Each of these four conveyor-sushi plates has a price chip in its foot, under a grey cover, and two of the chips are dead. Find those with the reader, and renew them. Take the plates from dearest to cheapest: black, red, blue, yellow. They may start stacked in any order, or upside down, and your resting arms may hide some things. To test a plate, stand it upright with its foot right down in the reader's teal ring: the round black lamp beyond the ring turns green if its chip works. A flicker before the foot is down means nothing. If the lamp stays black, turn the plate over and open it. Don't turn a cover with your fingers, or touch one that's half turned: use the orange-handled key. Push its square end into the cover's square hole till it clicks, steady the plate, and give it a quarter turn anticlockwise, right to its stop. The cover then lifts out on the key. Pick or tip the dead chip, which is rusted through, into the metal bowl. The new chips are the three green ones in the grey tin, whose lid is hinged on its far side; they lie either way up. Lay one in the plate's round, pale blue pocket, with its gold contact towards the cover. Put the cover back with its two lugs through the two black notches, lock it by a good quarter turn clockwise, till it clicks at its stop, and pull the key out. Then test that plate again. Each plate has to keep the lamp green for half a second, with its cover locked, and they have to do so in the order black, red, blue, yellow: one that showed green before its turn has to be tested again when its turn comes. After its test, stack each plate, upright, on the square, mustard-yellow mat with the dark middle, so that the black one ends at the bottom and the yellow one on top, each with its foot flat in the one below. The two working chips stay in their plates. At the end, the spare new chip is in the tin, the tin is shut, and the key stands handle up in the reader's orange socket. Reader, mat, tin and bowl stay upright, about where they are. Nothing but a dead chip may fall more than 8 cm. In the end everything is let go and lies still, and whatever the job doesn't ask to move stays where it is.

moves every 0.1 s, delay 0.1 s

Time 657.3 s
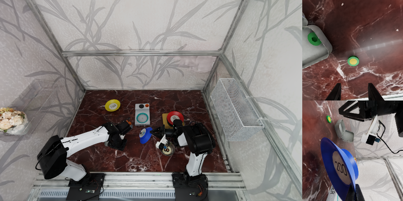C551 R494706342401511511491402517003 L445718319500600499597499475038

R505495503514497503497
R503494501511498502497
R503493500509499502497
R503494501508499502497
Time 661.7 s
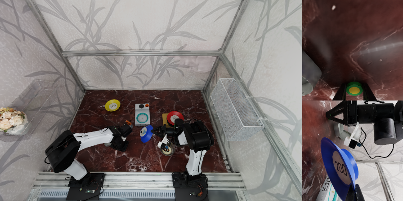C551 R496705343401508509492400504003 L446731322502600500597498475023

L498501498499500501495
L498501498499500501495
L498501498499500501506
L498501498
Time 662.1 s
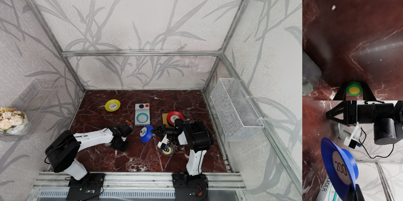C551 R496705343401508509492400504003 L445731321501600499597499475023

L498496498
L498492498
L498485498
L498478498
L500468500
L505459505503500497500
L506465506504500497500
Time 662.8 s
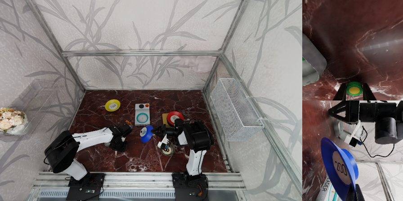C551 R496705343401508509492400504003 L444725320499600497597501475023

L505476504503500497500
L503486502
L503488502
L505488504502500497500
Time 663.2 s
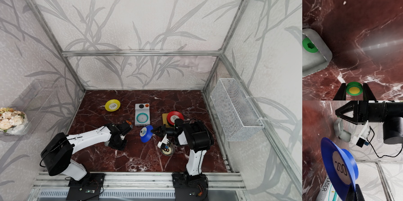C551 R496705343401508509492400504003 L444723320498600497597501475023

L506488505502500497500
L506489505503500497500
L505492504502500497500
L503496501
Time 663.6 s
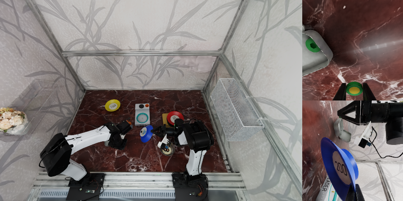C551 R496705343401508509492400504003 L445721321500600499597500475023

L502499500
hold
hold
hold
